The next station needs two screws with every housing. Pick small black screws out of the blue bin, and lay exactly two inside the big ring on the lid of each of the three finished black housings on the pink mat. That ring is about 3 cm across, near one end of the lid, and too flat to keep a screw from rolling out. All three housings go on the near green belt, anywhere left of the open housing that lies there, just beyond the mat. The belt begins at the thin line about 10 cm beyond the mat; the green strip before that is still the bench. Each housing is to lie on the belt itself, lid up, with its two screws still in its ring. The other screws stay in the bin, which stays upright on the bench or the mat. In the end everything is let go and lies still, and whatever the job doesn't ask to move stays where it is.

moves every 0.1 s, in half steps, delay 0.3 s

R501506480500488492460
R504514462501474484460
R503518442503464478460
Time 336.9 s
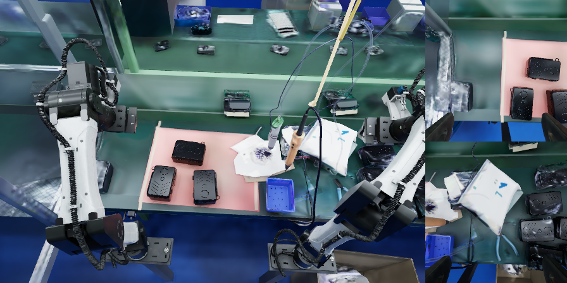C556 R622651357501588547600502495094 L437647365501586550600501496094

R502506436508456471460
R495496440512450467468
R489498447514446467487
R483504449512444469500
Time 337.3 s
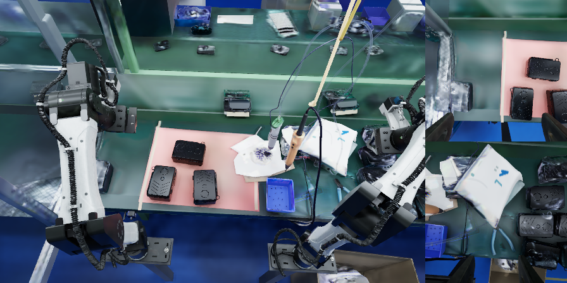C556 R623656350500590543600498504035 L437647365501586550600501496094

R479510451512444469500
R467514454510442471500
R457520454509442473500
R440524461503446478500
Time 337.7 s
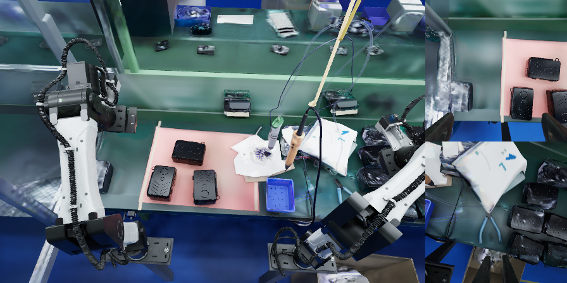C556 R623658340503589545596485522013 L437647365501586550600501496094

R428530468499450484500
R424528474497458488500
R421532478493462490500
R413536483488462493500
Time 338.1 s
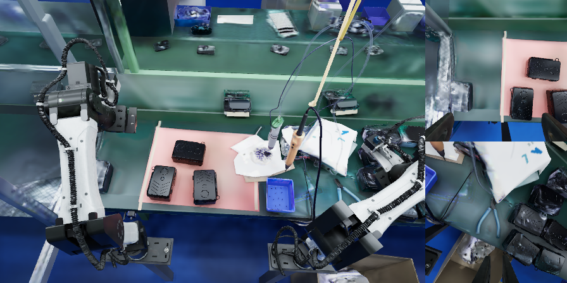C556 R618664331503589545584474547013 L437647365501586550600501496094

R413538485486466493500
R417538481484468493500 L494502500
R419542477484472493500 L490506501
R425540476484476493500 L488508503502502500500
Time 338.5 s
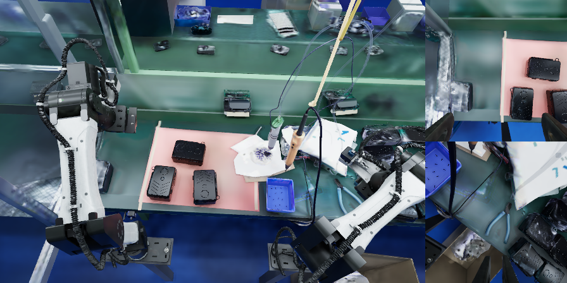C556 R608669328500590543574471561013 L437647365501586550600501496094

R425540476482480493500 L480510503
R427540478482482493500 L476510505506502498500
R445534481486490495500 L484504505508504498500
R449536483486494495500 L482506507510506497500
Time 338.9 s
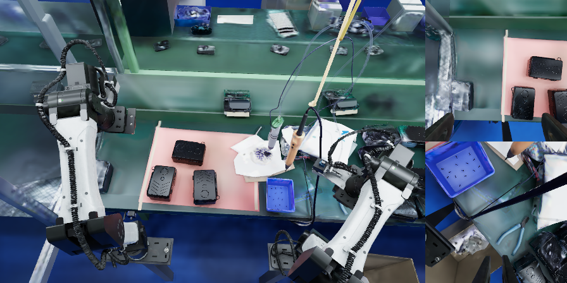C556 R593676326495594534555474579013 L436648365500587549600502497094

R447538485486492493500 L480504507514508497500
R438550495483486491500 L470504508516506497500
R442556503483488491500 L470502506516508497500
R461546510489496491500 L478494507518508499500
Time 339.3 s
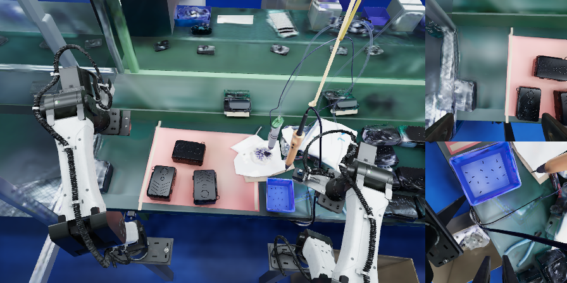C556 R583681324494596527544478587013 L432651365500587549600502498094

R471548526487496491500 L480494507518510499500
R478552539486494493500 L478496507518510499500
R478554543484490493500 L478496507518508499500
R484546543488488495500 L480496507516508499500
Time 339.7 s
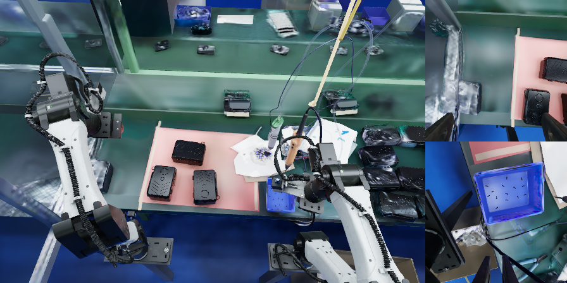C556 R571690324495598517527485595013 L425655365500586551600500499094

R490536541492488494500 L488494507516510499500
R496526534494488496500 L490492507516510499500
R497522526494486496500 L492492506514508499500
R497514522496486496500 L496490506512508499500
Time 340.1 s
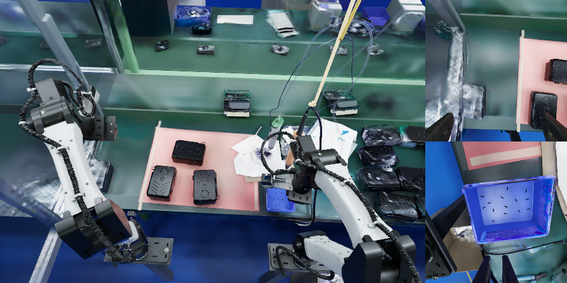C556 R568699331498600506521495598013 L420657366501585553600500499094

R497508520498488498500 L498490506512508499500
R497504518498488498500 L498492504510506499500
R497500516498490498500 L500494504510506497500
R497500516498490498500 L498496504510506497500
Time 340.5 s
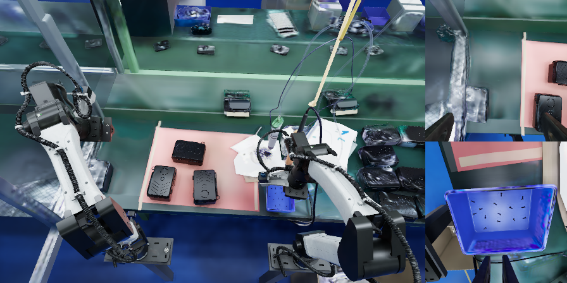C556 R568704335499600501517499599013 L417658366502583556600500497094

R499500518498490498500 L494498504510506497500
R499498514498492498500 L494496504510504497500
R499494510498494498500 L498494506508504498500
R500490506 L504494506508506498500
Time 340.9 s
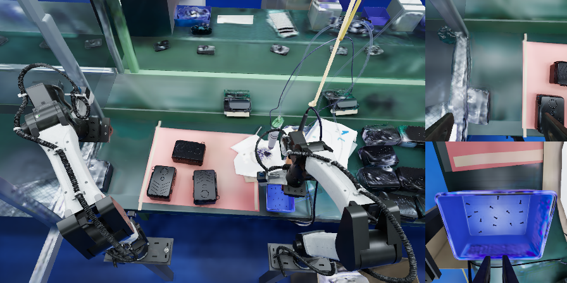C556 R568706337499600499513501599013 L416658366502582557600500497094

R500490504 L506494506508506498500
R500490502 L506494506506506498500
R500490502 L506494504506504498500
R500492500 L504494502506504498500
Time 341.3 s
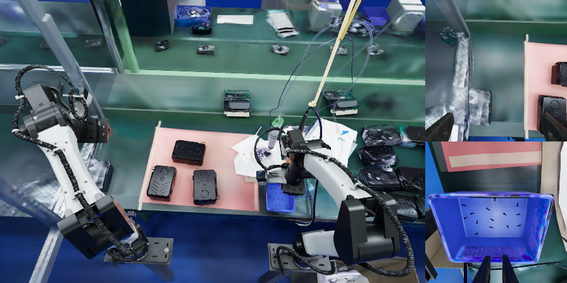C556 R567707338500600499511501599013 L415658366502582558600500497094

R502496494 L502496502
R501500490 L502496500
R501500488 L504496500
R499500490 L502496498
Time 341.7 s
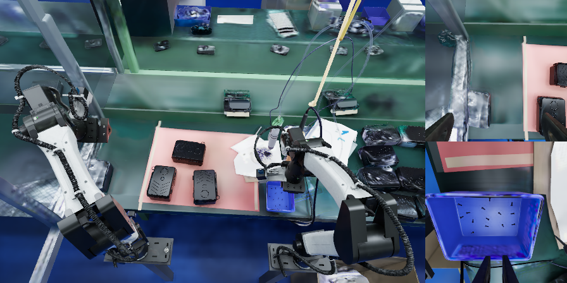C556 R567706340500600501511500599013 L415658367503581559600499495094

R500500492 L502496498
R500500496
hold
hold
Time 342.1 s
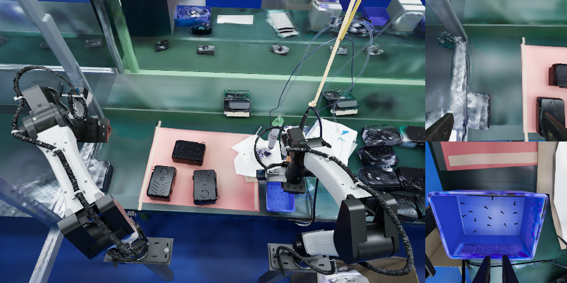C556 R567706339500600499510501599013 L415658367505580560600499494094

hold
hold
hold
hold
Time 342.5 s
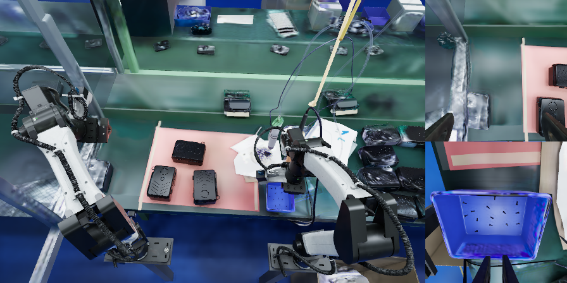C556 R567706338500600498510502599013 L416658367504580560600499494094

R493526486
R489546475
R488552471
R489550477506506502500
R488540493512510501500
R488536495512510503500
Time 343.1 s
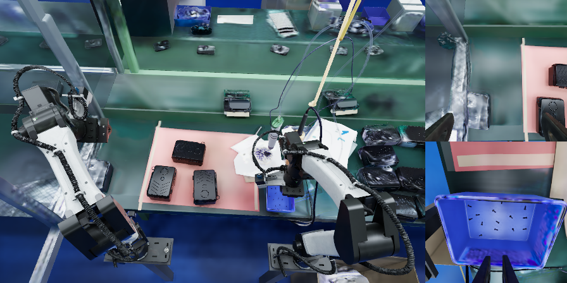C556 R567709335501600495507505600012 L416658367504580560600499494094

R490532497512510503500
R492528500512508503500
R492524500510508503500
R494518502510506501500
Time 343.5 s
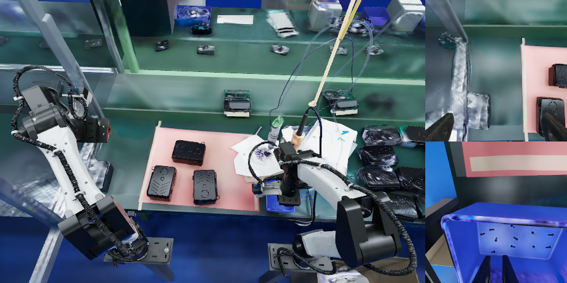C556 R565716331502600494508506600012 L416658367504580560600499494094

R494512504510506501500
R496508504508506502500
R498506504508506502500
R500506504508506502500
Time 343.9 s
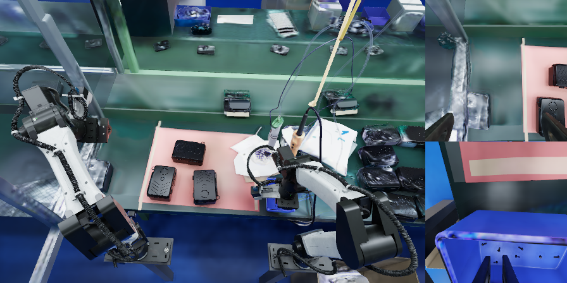C556 R564718330501600495509505600012 L416658367504580560600499494094

R500506504508506502500
R500504504506506502500
R500502504
hold
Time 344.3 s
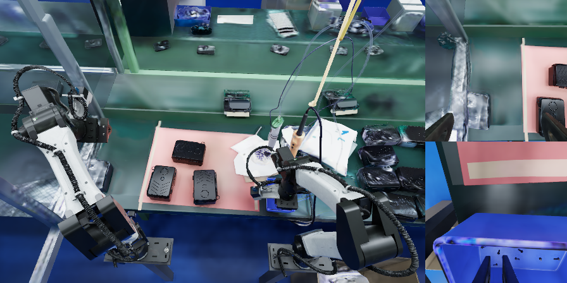C556 R564719330501600497509503599012 L416658367504580560600499494094

R500506500
R500510500
R500514500
R500518500
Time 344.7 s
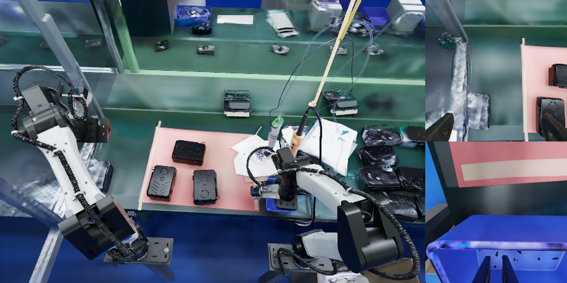C556 R564719331501600499511501599012 L416658367504580560600499494094

R500514500
R500510498
R500506498
R502506496
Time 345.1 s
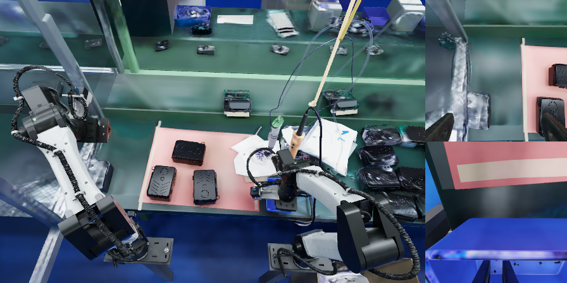C556 R564721331500600500512500599012 L416658367504580560600499494094

R502506496
R502506496
R502506496
R502506496
R502504496
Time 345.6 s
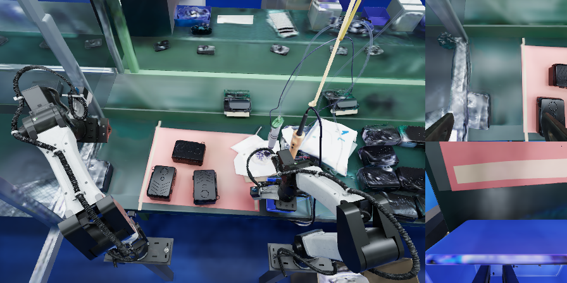C556 R564721331500600501512499599012 L416658367504580560600499494094

R502504496
R502504496
R502504496
R502504496
R502504496496498500495
R502504496496498500495
R502504498498498500494
R500504498498498500495
R500504498
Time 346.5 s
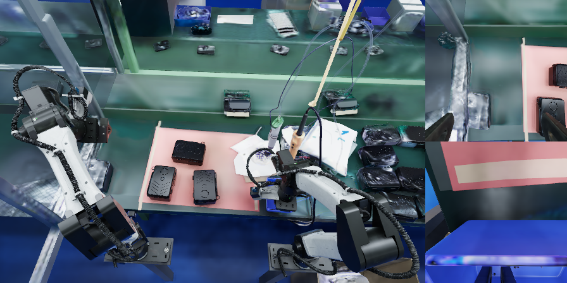C556 R564721331500600500512500599007 L416658367504580560600499494094

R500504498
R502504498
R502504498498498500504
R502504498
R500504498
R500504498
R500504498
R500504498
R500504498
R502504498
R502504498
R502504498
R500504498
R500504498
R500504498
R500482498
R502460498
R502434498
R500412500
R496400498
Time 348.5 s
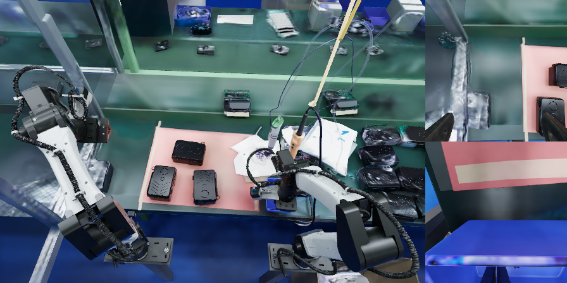C556 R564721331500600500512500599002 L416658367504580560600499494094

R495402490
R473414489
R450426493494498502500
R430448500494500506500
